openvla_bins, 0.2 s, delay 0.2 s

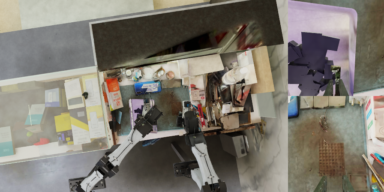R 215 95 1219, -12 -45 88, 99 -7 10, 24. L 31 120 1235, 14 -8 99, 99 -8 -15, 9. Camera 1298, 0 -4 -100

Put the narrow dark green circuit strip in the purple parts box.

128 128 128 128 128 128 63 129 127 131 128 129 129 0
